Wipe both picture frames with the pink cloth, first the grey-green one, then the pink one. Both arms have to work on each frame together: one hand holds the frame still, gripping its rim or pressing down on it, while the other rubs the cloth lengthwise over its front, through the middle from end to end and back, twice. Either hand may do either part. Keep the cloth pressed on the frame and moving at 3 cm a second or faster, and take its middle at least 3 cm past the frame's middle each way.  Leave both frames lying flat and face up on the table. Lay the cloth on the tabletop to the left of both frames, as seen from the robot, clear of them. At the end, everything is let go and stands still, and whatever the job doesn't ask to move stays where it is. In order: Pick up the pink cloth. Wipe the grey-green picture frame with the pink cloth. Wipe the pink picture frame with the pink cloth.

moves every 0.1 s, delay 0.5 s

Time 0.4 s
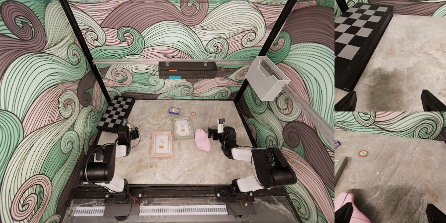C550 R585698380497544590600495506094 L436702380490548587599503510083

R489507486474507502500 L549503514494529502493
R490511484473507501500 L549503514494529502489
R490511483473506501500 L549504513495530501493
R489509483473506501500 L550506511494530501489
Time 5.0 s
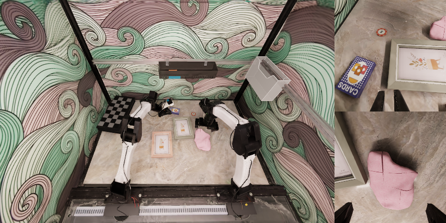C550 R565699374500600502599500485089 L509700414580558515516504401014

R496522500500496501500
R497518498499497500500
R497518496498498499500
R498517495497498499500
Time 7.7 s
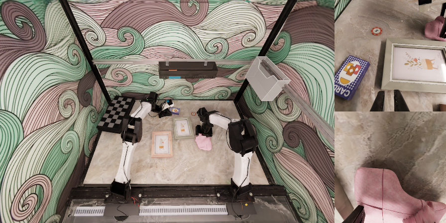C550 R564720374499600504599501488059 L509701411580558511514499401014

R507537469485500496460
R506538467484499496468
R506534470485499497468
R505531473486499497469
R501515486493499499490
R497498499500499501490
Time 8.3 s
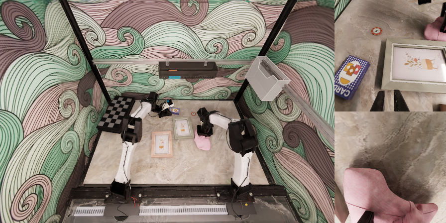C550 R565720374500600504599500488033 L509701411580558511514499401014

R497490498
R497482498
R496473499500504507490
R496465500501509514490
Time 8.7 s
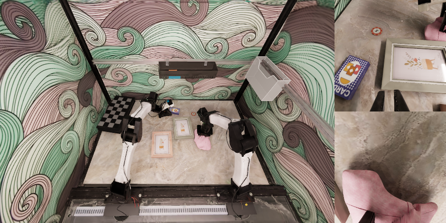C550 R565720374500600504599500488030 L509701411580558511514499401014

R496458501502513519490
R496455502502516522490
R495456503502516523490
R492459502501516523490
R490461504501516524490
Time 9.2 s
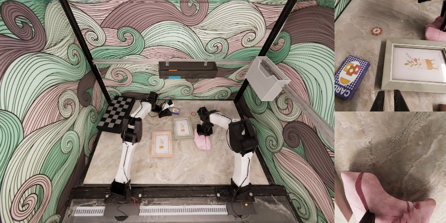C550 R564718375497600505599503487030 L509701411580558511514499401014

R490461506501516524490
R489461511502516525490
R488462516503516525490
R487464521504516525490
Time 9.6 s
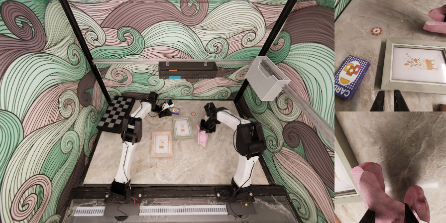C550 R564708377479597510594523473030 L509701411580558511514499401014

R486465525505516525490
R486468529505516525490
R486471531506516526490
R487476532506516526490
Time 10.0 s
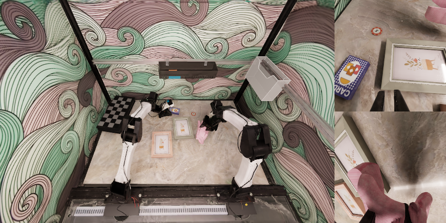C550 R563700380461591515581541458030 L509701411580558511514499401014

R488483531505515525490
R490486524504511519490
R491488523504510518490
R492493521503509516490
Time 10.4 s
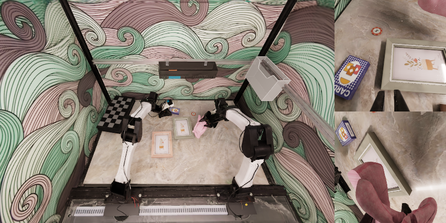C550 R560695387446581525562558447029 L509701411580558511514499401014

R493497520502508515490
R495498518502507513490
R496498514502505510490
R497497512502505510490
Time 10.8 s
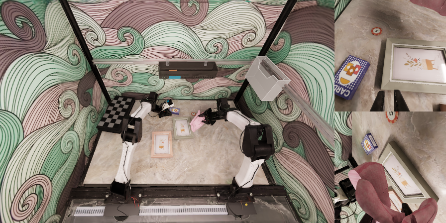C550 R558691395437568537541571442029 L509701411580558511514499401014

R497498512502505511490
R497499512502506512490
R497501513502507512490
R498499511502505510490
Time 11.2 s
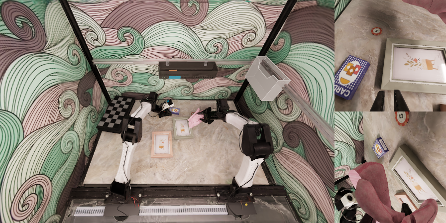C550 R556691399433559544528575440029 L509701411580558511514499401014

R498496509503503507490
R499494507503501505490
R499496504502500504490
R499498502
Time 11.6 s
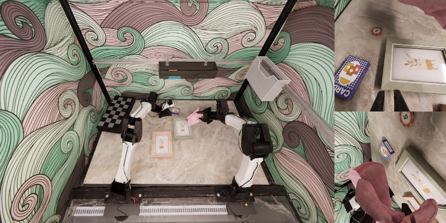C550 R555692402431553549517578439029 L509701411580558511514499401014

hold
hold
hold
hold
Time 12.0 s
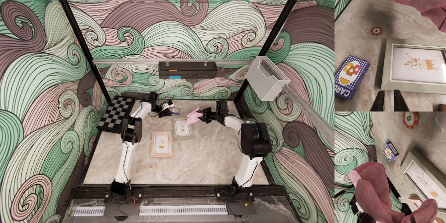C550 R555691404430549552511579440029 L509701411580558511514499401014

hold
hold
hold
hold
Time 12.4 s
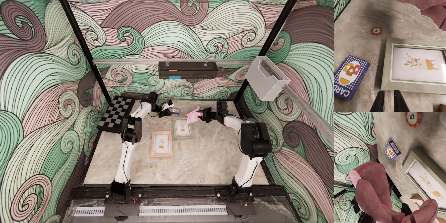C550 R554691404429547552509580440029 L509701411580558511514499401014

hold
hold
R487504505500501499504 L506508501
R473507510 L512516501
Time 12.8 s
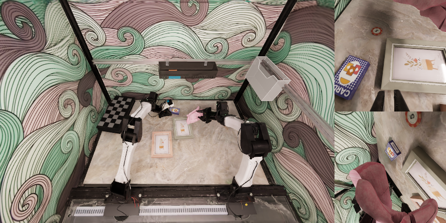C550 R554691404428547552509580440029 L509701411580558511514499401014

R475506510 L512516501
R467506512 L512520500
R468503517503502500500 L509521501498500500500
R469502521505502500500 L506522502
R474507518504502500500 L504524501
R482508514504503499500 L503517501
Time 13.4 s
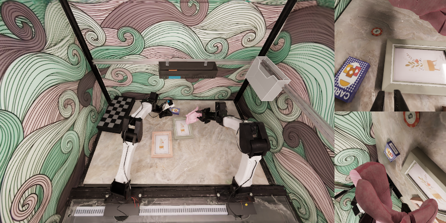C550 R552694405429548551509579439029 L511703412581558511513500401014

R488506513505503499500 L503510501
R490503512505503499500 L502509500
R490502510505502500500 L501512499
R490501509504501500500 L501514498
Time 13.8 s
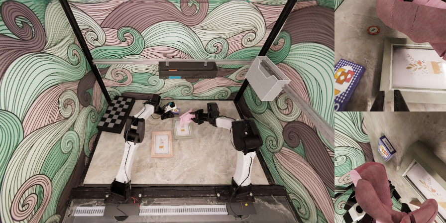C550 R542700407428549550509578438029 L514709412581558509512499401014

R492499507504501499500 L500513497497499501500
R493500506503501499500 L500515496497499501500
R494500506503501499500 L499515496497499501500
R494502505 L499516496497499501500
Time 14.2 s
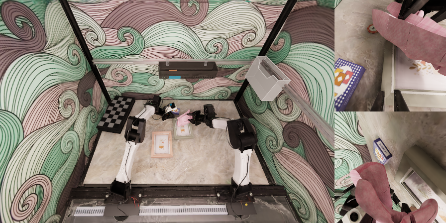C550 R539705409429549551509578438029 L515710413581557510512501401014

R495503504 L500516497497499501500
R495501504 L499515497497499501500
R495501503 L499513496497499501500
R495501502 L499510496497499501500
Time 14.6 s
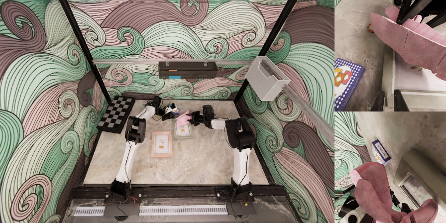C550 R538707409429548552508578439029 L515712413582557510512501401014

R495501501 L499509496498499501500
R495501501 L499508496
R495501501 L499508496497499501500
R495501501 L500506497498499501500
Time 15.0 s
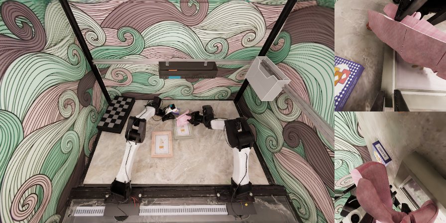C550 R538707410429547553508579440029 L515714413582557510512501401014

R495501501 L500505497
R496501501 L500505497
R498501501 L499505497
L499505497497499501500
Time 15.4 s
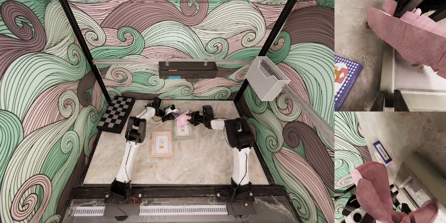C550 R538707410429547553508580440029 L515715413582557510512501401014

L499505497497499501500
L499505497498499501500
L499505497498499501500
L499505497498499501500
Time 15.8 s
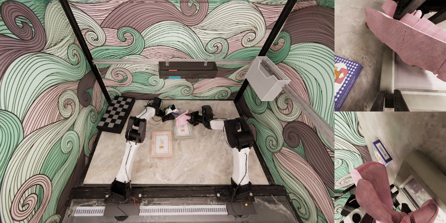C550 R537707410430547553508580440029 L515715413582557510512501401014

L499505497498499501500
L499505497497499501500
R501511496496500499500 L497515492495498503500
R503520492493501498500 L495525488493497505500
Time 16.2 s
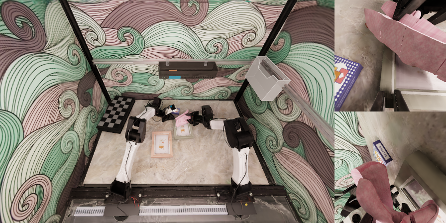C550 R537708410430547553508580441029 L515715413582557510512501401014

R503520487493500498500 L493531487491497507500
R503519481492499498500 L490536487489496510500
R504519467490497498500 L489536488489496510500
R505519453489496499500 L489535489489496510500
R507520441487494498500 L489535489489496510500
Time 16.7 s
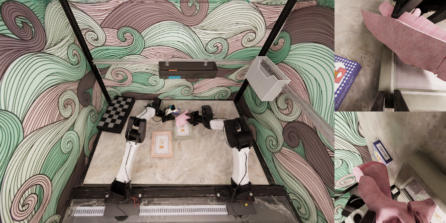C550 R537708411430547553508580441029 L515715412582556510511501401014

R506520436486493498500 L489535490489496510500
R505520446487494498500 L489535490489496510500
R504515448488494499500 L489535491489496510500
R504512446489493499500 L489535492489496510500
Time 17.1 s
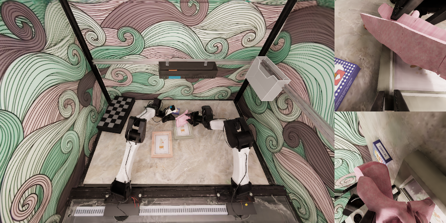C550 R537708409429546553508580441029 L516716412583555510511501401014

R503512449489493499500 L489535493490496510500
R502508457491494499500 L489535494490496510500
R500504477497496500500 L489535493491496510500
R500504489501498501500 L489535492491496510500
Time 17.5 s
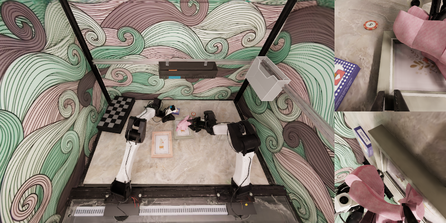C550 R539709396427550548510576436029 L516716412583555510511501401014

R500503508507501501500 L489535491492496509500
R498502523512503502500 L489535490491496509500
R498502536513504502500 L489536489491496510500
R498500544512506501500 L489536489491496510500
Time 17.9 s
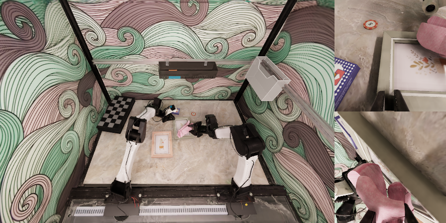C550 R539711385425552541513572432029 L516716412583555509511499401013

R501499537509506500500 L489535488491496510500
R503500536505507498500 L489535487491496510500
R504501536502507498500 L488536487491496511500
R504502533497507497500 L488535486490496511500
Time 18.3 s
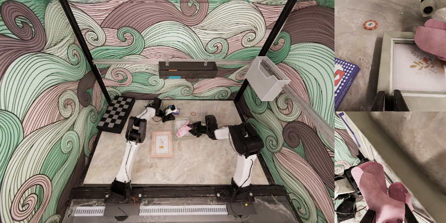C550 R538711388424547544512577438029 L516715412583555509511499401013

R505504523491506496500 L488535485490496511500
R506506504488504496500 L488535486490496511500
R507508491487502497500 L488535487489496511500
R508509474488500498500 L488535488489495511500
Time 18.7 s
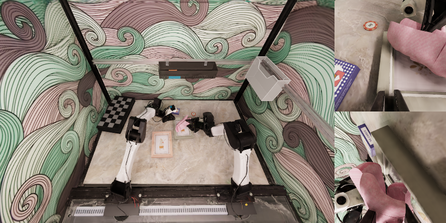C550 R536711401425542551509583445029 L516716412583554509510500401013

R509505462489498499500 L488535489489495511500
R509502450490496499500 L488535489489496511500
R509502445490495499500 L488535490489496511500
R507503454491495499500 L488535490489495511500
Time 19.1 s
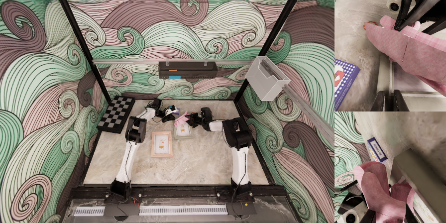C550 R536711408428546552509581441029 L516716412584554509510501401013

R506504454492495500500 L488535491489496511500
R506504452492494500500 L488535492489496510500
R506504455492495499500 L488535493490496510500
R506504463493496499500 L488535494490496510500
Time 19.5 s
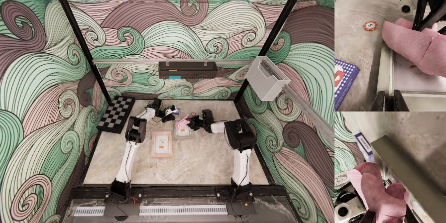C550 R537712400428550548511576436029 L516716412583554509510501401013

R504504481498498499500 L488535493491496510500
R503503492502499500500 L488535492491496510500
R502501511508502501500 L488535491492496510500
R500500526513503502500 L488535490492496510500
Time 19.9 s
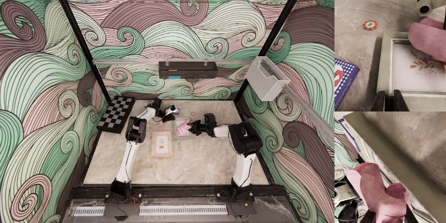C550 R538711388425552542513573433029 L516716412583555509511500401013

R500500539515505502500 L488535490492496510500
R500498546514507501500 L488535489491496510500
R502498538510507500500 L488536488491495510500
R504499537505508498500 L488535488491495511500
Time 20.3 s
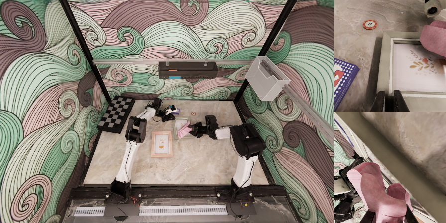C550 R539711384425552540514572432029 L516716412583555508511499401013

R504500538502507498500 L487535487491495511500
R504501533497507497500 L487535486490495511500
R505504524492506496500 L487535486489495511500
R506500511491504497500 L489528490491496510500
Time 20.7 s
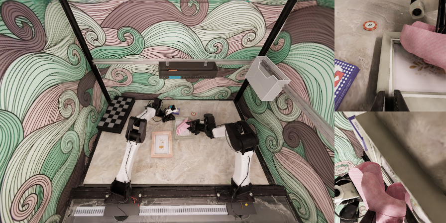C550 R536712395424544548510581442029 L516716412583555508510500401013

R505496506492502498500 L491520495492496508500
R505474504496502499500 L493497498495497506500
R504450505499501500500 L496474501497497504500
R506434494 L481457496498498504500
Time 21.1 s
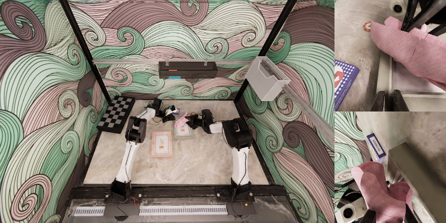C550 R536711407427543554508583445029 L516716412584554509510502401013

R508420483504502501500 L468440493
R505427474505502501500 L461438486502500502500
R500447468503501501500 L455440484504501501500
R495469464 L455452478503501500500
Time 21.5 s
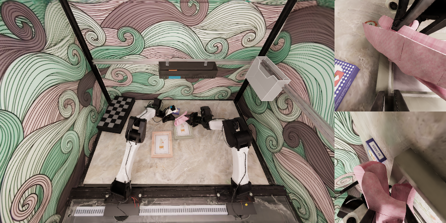C550 R535710409429549551510578438029 L516716411583556509511500401013

R495485470 L468469478
R494486470 L471478473
R493479470501502501500 L470479471501503499500
R490475465503502501500 L465476468502503499500
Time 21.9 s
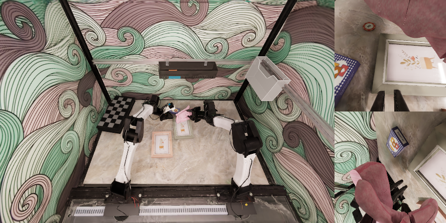C550 R536690406430547554509581441029 L510705409581558508512497401013

R491474472504502502500 L469472477504503499500
R490477474504502502500 L469473476504503498500
R490481475503503502500 L470478471503503498500
R486484470503503502500 L466483463501503498500
